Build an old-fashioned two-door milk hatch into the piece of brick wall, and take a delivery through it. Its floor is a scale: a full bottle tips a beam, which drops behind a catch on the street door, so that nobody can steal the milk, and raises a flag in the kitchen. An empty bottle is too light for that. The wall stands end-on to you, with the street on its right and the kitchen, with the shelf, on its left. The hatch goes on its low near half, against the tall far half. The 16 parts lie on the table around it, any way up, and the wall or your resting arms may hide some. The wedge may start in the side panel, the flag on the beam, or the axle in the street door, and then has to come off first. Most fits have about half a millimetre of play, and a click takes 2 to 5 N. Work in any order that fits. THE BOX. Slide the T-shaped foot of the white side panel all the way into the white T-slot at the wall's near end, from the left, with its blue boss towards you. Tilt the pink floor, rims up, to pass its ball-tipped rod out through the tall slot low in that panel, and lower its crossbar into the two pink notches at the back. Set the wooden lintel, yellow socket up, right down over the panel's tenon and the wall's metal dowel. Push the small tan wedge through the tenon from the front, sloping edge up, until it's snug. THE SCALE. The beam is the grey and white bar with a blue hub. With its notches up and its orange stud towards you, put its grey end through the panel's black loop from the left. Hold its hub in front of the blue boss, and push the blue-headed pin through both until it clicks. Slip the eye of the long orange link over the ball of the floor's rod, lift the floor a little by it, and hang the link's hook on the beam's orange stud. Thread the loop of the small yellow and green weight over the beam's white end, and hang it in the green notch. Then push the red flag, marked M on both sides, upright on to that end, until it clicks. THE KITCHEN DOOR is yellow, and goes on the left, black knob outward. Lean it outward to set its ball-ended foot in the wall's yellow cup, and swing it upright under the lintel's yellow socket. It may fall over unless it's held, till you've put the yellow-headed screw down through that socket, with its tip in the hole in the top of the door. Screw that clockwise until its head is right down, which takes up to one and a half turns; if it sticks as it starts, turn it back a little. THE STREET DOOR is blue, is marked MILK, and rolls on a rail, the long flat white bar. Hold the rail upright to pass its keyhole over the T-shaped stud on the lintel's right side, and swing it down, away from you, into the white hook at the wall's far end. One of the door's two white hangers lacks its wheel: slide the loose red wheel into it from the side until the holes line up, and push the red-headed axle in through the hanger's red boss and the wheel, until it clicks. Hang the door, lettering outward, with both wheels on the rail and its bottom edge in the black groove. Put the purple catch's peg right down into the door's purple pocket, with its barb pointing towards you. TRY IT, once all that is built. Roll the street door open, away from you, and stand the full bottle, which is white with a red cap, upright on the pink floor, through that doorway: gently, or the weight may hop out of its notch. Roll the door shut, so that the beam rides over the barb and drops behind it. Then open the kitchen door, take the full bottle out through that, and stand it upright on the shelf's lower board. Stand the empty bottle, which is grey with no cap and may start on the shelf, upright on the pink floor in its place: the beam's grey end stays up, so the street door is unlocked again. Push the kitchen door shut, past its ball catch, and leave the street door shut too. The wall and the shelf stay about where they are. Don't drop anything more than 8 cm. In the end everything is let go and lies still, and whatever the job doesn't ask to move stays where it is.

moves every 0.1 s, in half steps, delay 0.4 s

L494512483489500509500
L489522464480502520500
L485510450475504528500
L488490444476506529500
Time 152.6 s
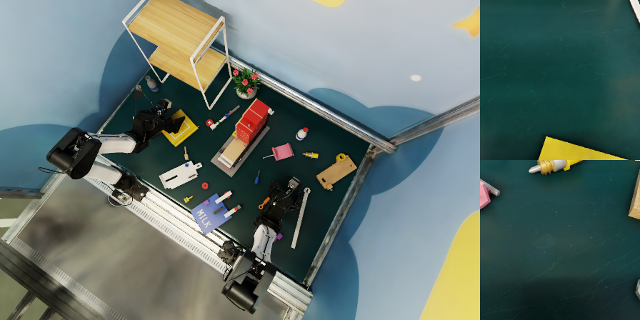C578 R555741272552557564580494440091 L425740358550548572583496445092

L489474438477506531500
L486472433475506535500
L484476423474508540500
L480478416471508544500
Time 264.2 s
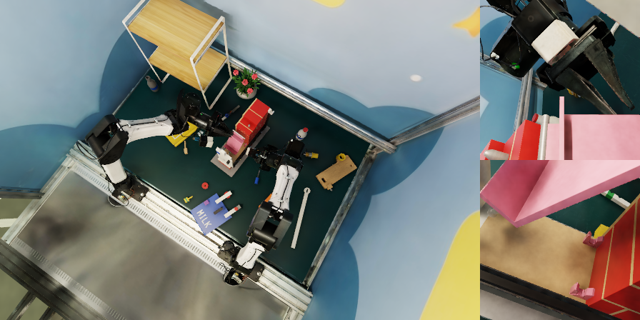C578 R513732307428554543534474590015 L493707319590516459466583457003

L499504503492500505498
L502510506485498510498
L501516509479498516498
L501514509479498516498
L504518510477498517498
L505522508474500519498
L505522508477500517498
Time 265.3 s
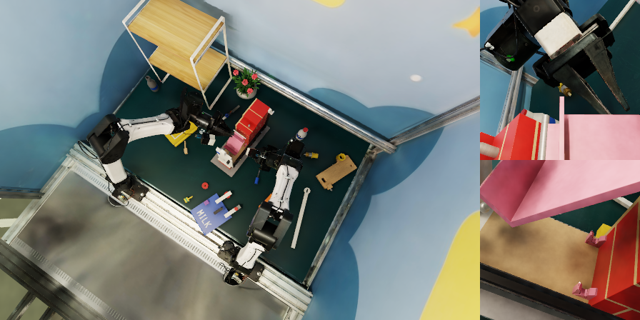C578 R513732307427554543535474590015 L494709319589518458460576449003

L499516506478500514498
L498514504485500510498
L498510504488502508498
L497510502490502506498
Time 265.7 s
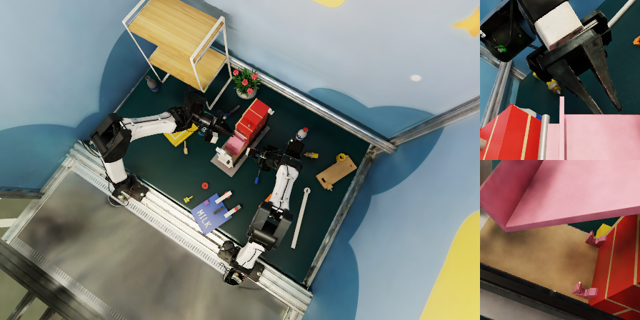C578 R513732307427554543535474590015 L495711320588521456455569443003

L497510502490502506498
L496508500492502503498
L497504502
L499502506
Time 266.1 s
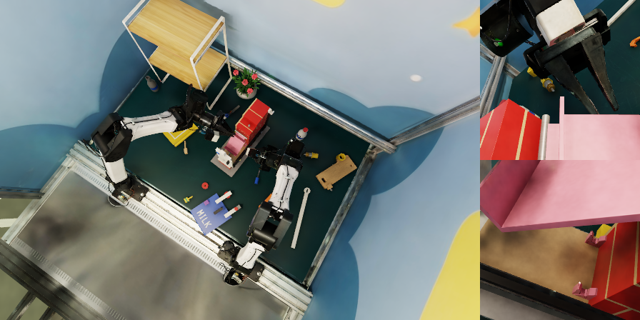C578 R513732307427554543535474590015 L495711320587522456453565440003

L500498504
hold
hold
hold
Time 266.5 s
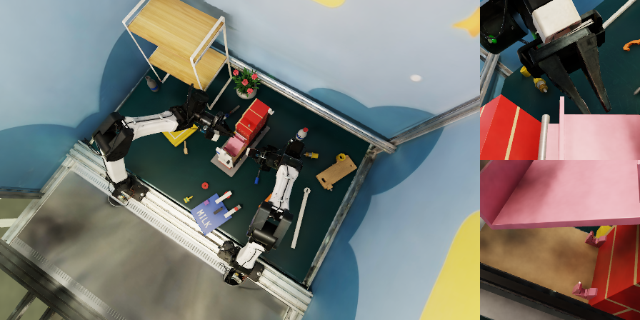C578 R513732307427554543535474590015 L495713320586522454451561438003

hold
hold
hold
hold
hold
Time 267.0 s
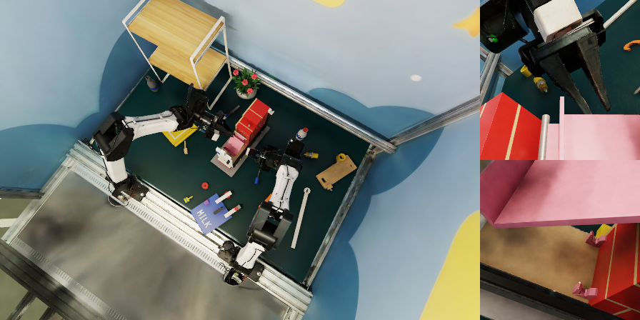C578 R513732307427554543535474590015 L495713320586521454451561437003

L500508500496500505498
L499514498491500508498
L499520498487500513498
L496522498484500515498
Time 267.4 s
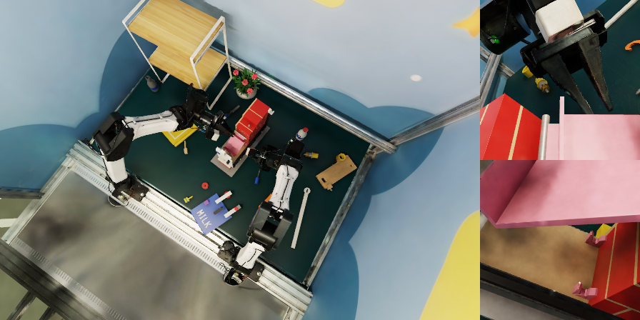C578 R513732307427554543535474590015 L495712320586521454452562438003

L495520496484500515498
L495520496482500513498
L496520498481500515498
L496522498479502516498
L496518498482502513498
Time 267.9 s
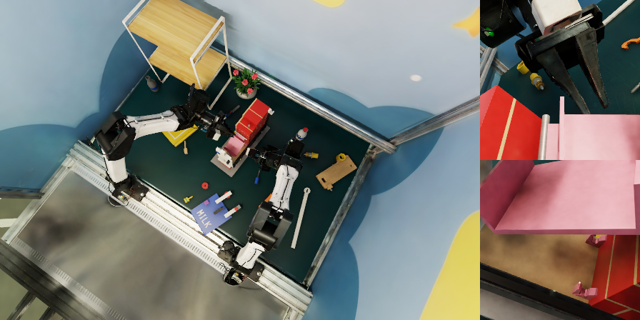C578 R513732307427554543535474590015 L495715321586522453450558435003

L496516498482502513498
L495518496481502515498
L498520497479502516498
L496522498479502518498
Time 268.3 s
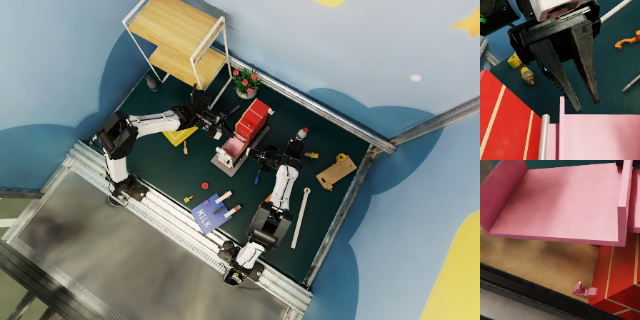C578 R513732307428554543535474590015 L495717321585523452448551432003

L495524496479502518498
L495522496477502517498
L494522494476502518498
L496524493476502518498
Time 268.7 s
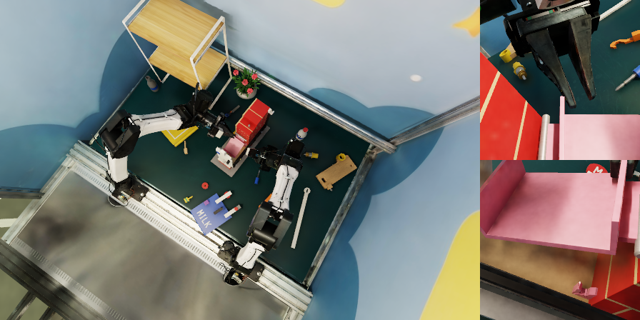C578 R513732307428554543535474590015 L495719321584524451445545429003

L496522493476502518498
L497520495477502517498
L495520496477502517498
L495520496479502516498
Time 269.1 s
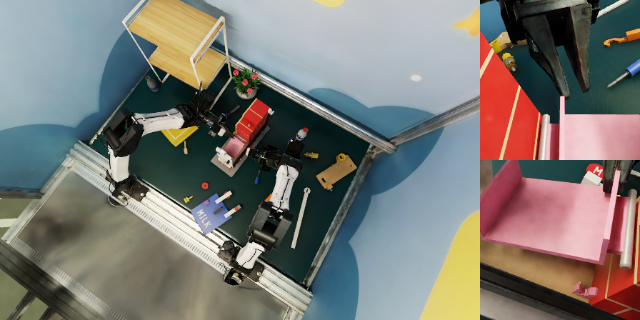C578 R513732307428554543535474590015 L496723322582526449442534426003

L494516494481502515498
L494518494482502513498
L497518495482502513498
L498518497482502513498
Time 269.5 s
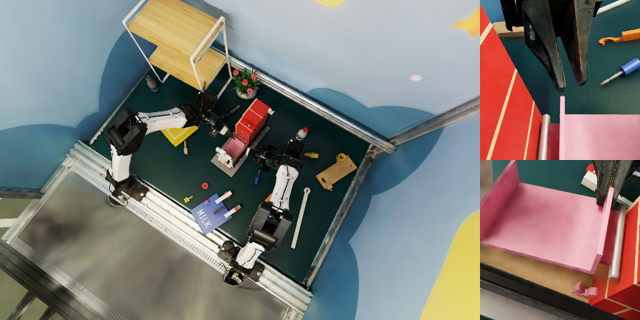C578 R513732307428554543535474590015 L496726322580527447441524423003

L496516498484502512498
L495516496485502510498
L494516494486502509498
L497520495486502509498
